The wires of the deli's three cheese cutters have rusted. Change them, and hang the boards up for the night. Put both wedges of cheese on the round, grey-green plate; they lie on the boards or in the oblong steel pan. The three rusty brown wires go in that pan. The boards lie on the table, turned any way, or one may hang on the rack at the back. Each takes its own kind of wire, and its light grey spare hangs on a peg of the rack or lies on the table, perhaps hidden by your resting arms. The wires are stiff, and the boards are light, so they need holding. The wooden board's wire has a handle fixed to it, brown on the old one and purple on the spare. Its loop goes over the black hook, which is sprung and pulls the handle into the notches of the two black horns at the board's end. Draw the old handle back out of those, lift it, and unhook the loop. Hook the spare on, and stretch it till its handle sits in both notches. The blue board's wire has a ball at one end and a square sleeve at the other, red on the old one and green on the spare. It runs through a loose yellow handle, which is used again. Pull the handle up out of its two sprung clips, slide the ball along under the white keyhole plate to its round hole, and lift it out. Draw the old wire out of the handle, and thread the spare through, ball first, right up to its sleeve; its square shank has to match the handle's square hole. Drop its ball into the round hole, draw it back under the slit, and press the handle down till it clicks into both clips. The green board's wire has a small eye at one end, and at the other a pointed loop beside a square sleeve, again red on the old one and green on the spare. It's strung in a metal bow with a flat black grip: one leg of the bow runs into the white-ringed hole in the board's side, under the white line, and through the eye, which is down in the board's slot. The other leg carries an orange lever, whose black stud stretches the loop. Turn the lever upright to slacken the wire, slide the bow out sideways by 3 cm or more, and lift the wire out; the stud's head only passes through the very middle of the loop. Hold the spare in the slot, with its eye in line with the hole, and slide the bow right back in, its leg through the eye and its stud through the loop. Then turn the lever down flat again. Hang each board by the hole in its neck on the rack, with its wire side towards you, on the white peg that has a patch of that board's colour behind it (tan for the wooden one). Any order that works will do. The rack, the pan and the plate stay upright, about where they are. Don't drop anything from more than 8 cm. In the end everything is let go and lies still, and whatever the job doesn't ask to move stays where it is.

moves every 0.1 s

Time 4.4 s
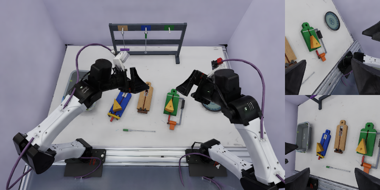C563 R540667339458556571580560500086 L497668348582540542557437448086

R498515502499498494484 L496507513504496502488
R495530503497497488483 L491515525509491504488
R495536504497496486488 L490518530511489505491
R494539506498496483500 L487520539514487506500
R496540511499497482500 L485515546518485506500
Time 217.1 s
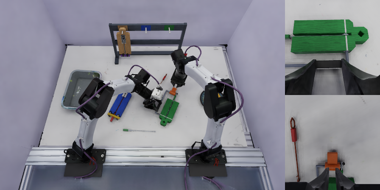C563 R546730380508595529590506457014 L522734349579546459454499411047

R499502501
R499502501
R500502501
R500502501
R500502501
R500503500
R500503500
R500503500
R500503500500500499540 L500501500500499500515
R500503500500500499540 L500501500500499500515
R500503500500500499540 L500501500500500500514
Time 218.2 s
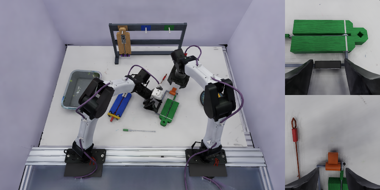C563 R546729381508595530590506457054 L522735349579546459455497411060

R500503500500500499534
R500503500500500499530
R500502500500500499516
R500502500
R501502500
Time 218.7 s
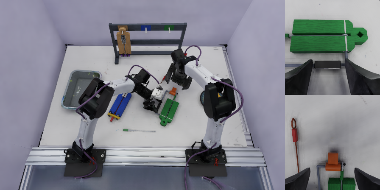C563 R546730381508595530590506457085 L522735349579546459455497411061

hold
hold
R513486496499492498500 L491484505501500500500
R524471492497484496500 L482469510
R530460488496479495500 L484465516500493502500
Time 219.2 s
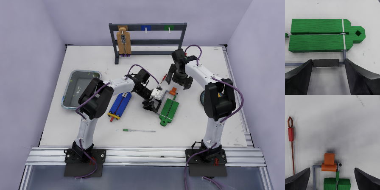C563 R549729380509596528593502463085 L521733350578547459455497411061

R533449487496476495500 L488464524500486503500
R524451487498479498500 L494472521500485503500
R519453484497476498500 L500484522498481505500
R517459481496474498500 L501494526497477507500
R517461480495471497500 L502499530497473509500
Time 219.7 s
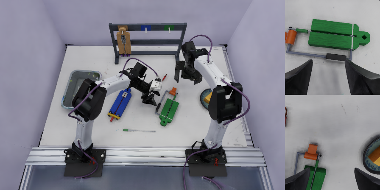C563 R559717378509596526599495487085 L520726357582549471470495405061

R517462479495470497500 L504496533498470509500
R515462479496470497500 L506492536499469508500
R513464479496469497500 L506489537500469507500
R511467479496469497500 L508489535500469507500
R510468480496469498500 L509489535500469506500
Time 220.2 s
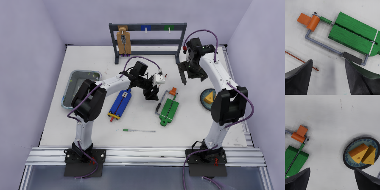C563 R565708373508597523597487520085 L521727366581558495501490401061

R508471480496469498500 L510486537501469506500
R507472481496470498500 L511483541502468505500
R505474480496470498500 L510483542503468505500
R504475481496470499500 L509488541502467506500
R502476480497469499500 L508495539500467506500
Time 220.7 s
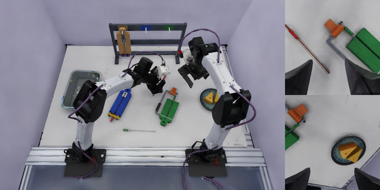C563 R568703369507598518584484552085 L525722377574564520532493405061

R500477480497469500500 L506501538499467507500
R498479480497469500500 L503506536497467508500
R497482480497469500500 L501506535497467509500
R495486479496468500500 L501505534497467509500
R493489478495468500500 L500504533497467508500
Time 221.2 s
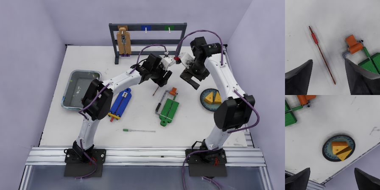C563 R570698367506598518565483574085 L528721388561569539557495418061

R491492476494468499500 L499506531497467508500
R491495475493468499500 L498508531497467509500
R490497475493468499500 L499522529498471508500
R490498476494468500500 L500536527498477507500
R491498479495477501500 L496536517498483506500
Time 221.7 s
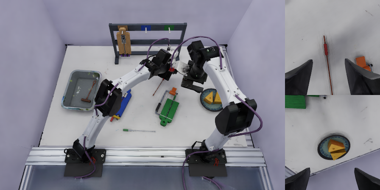C563 R568697362506599515531484594085 L532724399542574553579499439061

R490499479495477502500 L494526510499488505500
R489501479495476501500 L494510507501491503500
R487503477494472501500 L498496508503493500500
R485504477494470501500 L499494509504493499500
R484504478494469501500 L500494508504494499500
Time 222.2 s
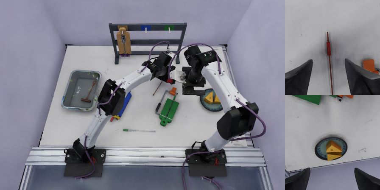C563 R565698359505599512503488599085 L530730399536577553582500443061

R483506478494469501500 L500495508503495499500
R481508478494469502500 L502495506503496499500
R481510478494469502500 L503496504502498499500
R479511479495469502500 L502501502
R478512480495469502500 L501504500
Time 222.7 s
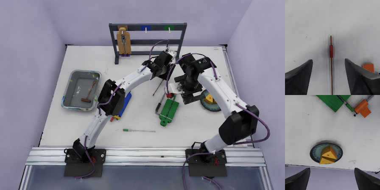C563 R560702354506600508468494595085 L530728401535575556585501447061

R476515481495470503500 L501505500
R475516481495470503500 L500505500
R473519481495470503500 L500504500
R471520481495470503500
R468524480495470503500
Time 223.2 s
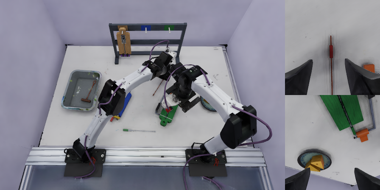C563 R552708351506600506440499580085 L530729401534575556585501447061

R466528481495470504500
R464531482495473504500
R462533483495475504500
R465531486495479504500
R470534487494482503500
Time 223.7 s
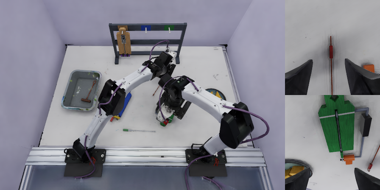C563 R539720347504600505417501555085 L530729401535575556585501447061

R477533488494486503500
R482530488494489503500
R484526488494491503500
R488522488495494503500
R492519488495496503500
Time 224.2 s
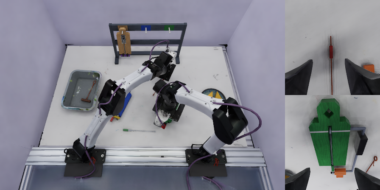C563 R533729347503600505411501546085 L530729401535575556584501447061

R496518487494497502500
R497516488494498502500
R497516488494498502500
R498516487494498502500
R498516486494498502500
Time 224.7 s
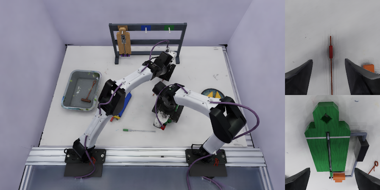C563 R533733348503600506411500545085 L530729401535575556584501446061

R499513486493498501500
R499510486493498501500
R498507487493498501500
R499506486494498502500
R499505486494498502500
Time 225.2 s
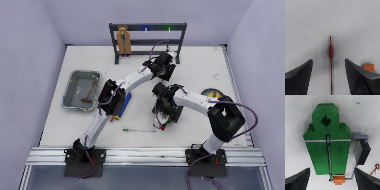C563 R533735347503600505411500545085 L530729401535575556584501446061

R499505486494498502500
R499504487494499501500
R500502490496499501500
R501501493497499500500
R502500495
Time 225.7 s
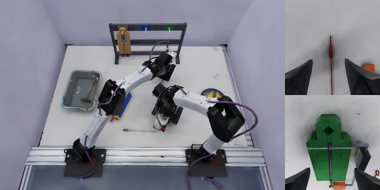C563 R532736344501600501410500544085 L530729401535575556584501446061

R502499498
R502498500
R501498501
R500498501
R500498502
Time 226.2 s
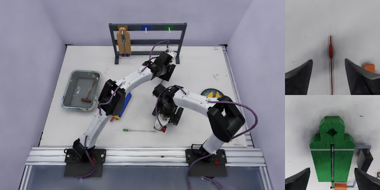C563 R532736344501600499410502543085 L530729401535575556584501446061

R500498502
R500498502
R500498502
R500498502
R500498502
R500498502
R500499502
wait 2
L500500500500500500468
L500499500500500500468
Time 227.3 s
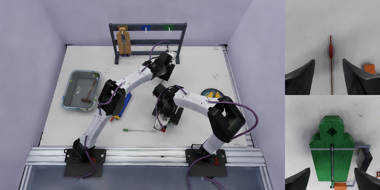C563 R532736344501600500410501543085 L530729401535575556584501446042

L500499500500500500477
hold
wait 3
R499504500 L502503499
R498509499 L504506499
R498513498 L505512501
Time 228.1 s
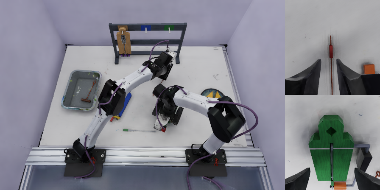C563 R532736344501600501410501543085 L530729401535575556584501446029

R499517497 L506517503
R500520495498500499500 L507522505
R500520494 L507522505
R499520494 L507517506
R500518494497500499500 L507507506
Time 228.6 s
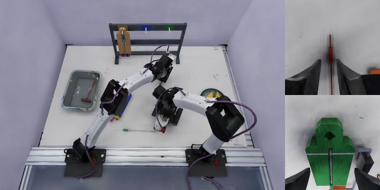C563 R532739344500600501410500543085 L530737401533577554584502446029

R500514494497500499500 L508501507503500497500
R500512495 L508500508503500497500
R501511494497501499500 L508502509503500497500
R501511494497501498500 L507506508
R501511494497500498500 L506505507
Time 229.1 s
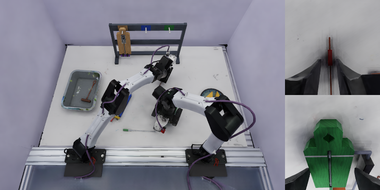C563 R531740344500600501410500543085 L531740402533577555584502446029

R501510494497501499500 L506501507
R501506495 L506496507502500498500
R500502497 L506497506
L505497505
L504498504
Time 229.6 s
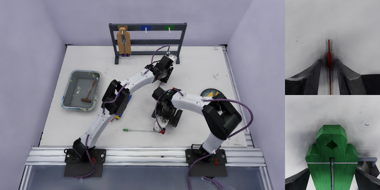C563 R532742343502600499410502544085 L532740403534576555584502446029

L503499503
L503499503
hold
hold
hold
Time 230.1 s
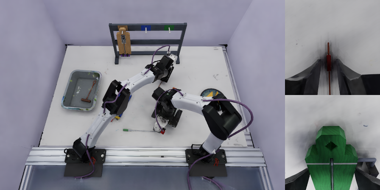C563 R532743343501600499410501544085 L533740404535575556584501446029

hold
hold
R500500500500499500460 L500499500500500500470
R500500500500499500460 L500500500500500500470
R500500500500499500460 L500499500500500500481
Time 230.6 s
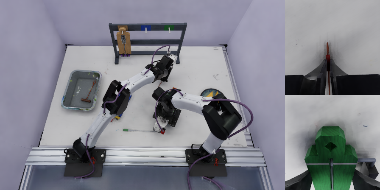C563 R532743343501600499410501544072 L533740404535575556584501446007

R500499500500499499460 L499500499500500500493
R500499500500499499460 L499500499500500500493
R500499500500499499460 L499500499500500500493
L497485498
L495470497
L495470497
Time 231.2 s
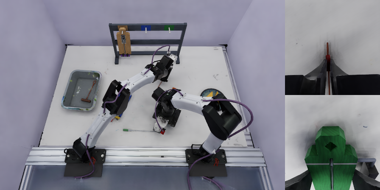C563 R531743343501600499410501544072 L533739403534576555584502446007

L482468492
L470468487501500500493
L460468482
R501487501 L457463488503499498493
R501474501 L457465493504498497493
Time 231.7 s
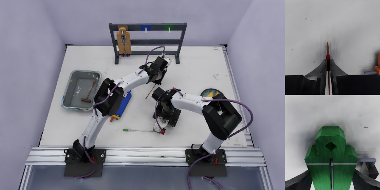C563 R532742342501600498410502543072 L523737396531580552583503445007

R501462501501501500490 L457471493504499497493
R498465504503501502490 L469477495503499497493
R497463509504504506490 L469479494503500497493
R498464512504508508490 L468479494503500497493
R497462515504511511490 L458480489502500498493
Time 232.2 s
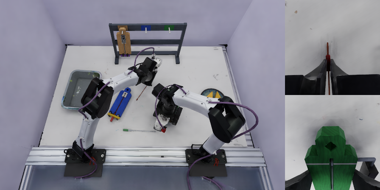C563 R532733342502600496410503544072 L507734392530581551584503446007

R497468514505511510490 L467478494503500498493
R497471516505513512490 L467476497504500497493
R497475516505514512490 L466479497504501497493
R496476519505517514490 L457484491
R495477518506514513490 L465485494
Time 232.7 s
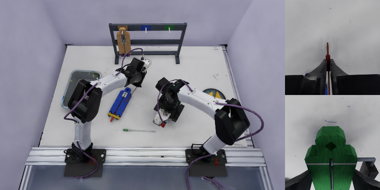C563 R533727345494600497416496555072 L492731389530581551584503446007

R493476520507514514490 L466482496502500499493
R492475522507515516490 L466482495503501498493
R491473525508517517490 L458486490
R491475524508514515490 L464488492
R489474525509514516490 L465486494502501499493
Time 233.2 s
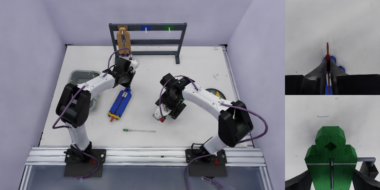C563 R534724347486599499425490565072 L478729388529581551585503447007

R488474525509515517490 L466486494
R489472528509517518490 L458489489
R490474526510514516490 L465489491
R489473527510514517490 L465489492501501499493
R488472527510515518490 L466490490
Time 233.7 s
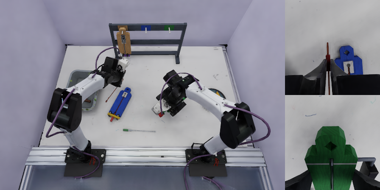C563 R533721350477597504436482575072 L466726388529580553585503447007

R489471529510517519490 L458493486
R490473527510514516490 L465494487
R489472527510514517490 L466493487
R489472528511514518490 L466495486498503499493
R489469530511516519490 L458496483497503499493
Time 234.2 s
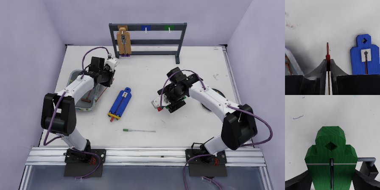C563 R533719354470595509448475582072 L453724388530579554585504448007

R490471528511513517490 L465497484497502499493
R490472527511513517490 L468496484498503498493
R489472528511514518490 L469496485499504498493
R490470530511516519490 L461496485499504497493
R491472527511513517490 L469497486499502498493
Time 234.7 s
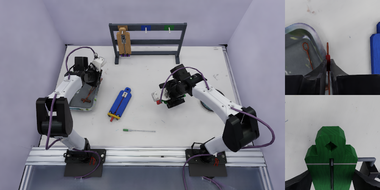C563 R533715359461590519465467588072 L434722387528579554586503450007

R491473526510514517490 L471496489499503498493
R491473526510514518490 L474495493500504497493
R492472528511516519490 L466493497500504496493
R493474526511513517490 L472492499501502497493
R493473526511514517490 L476496508501503497493
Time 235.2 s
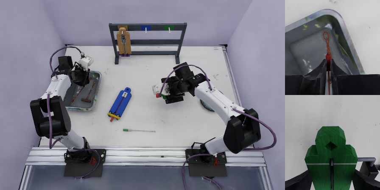C563 R533712363456586527482462591072 L420720388528577557587505451007

R492472528511515518490 L480505513501504496493
R492471528511515519490 L479509517500504495493
R493469531512517520490 L481522512500502496493
R493466532513518522490 L491531506501502497493
R493467531513517520490 L501530502501503497493
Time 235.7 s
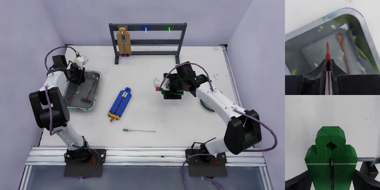C563 R532710367452580537502459591072 L413727394530577557586503450007

R493464533514519522490 L504528499501502497493
R493462536515521523490 L504524498500502497493
R495460539515523525490 L503519499501501497493
R497458541516525525490 L504519498501501497493
R498456543517527525490 L504515497500501497493
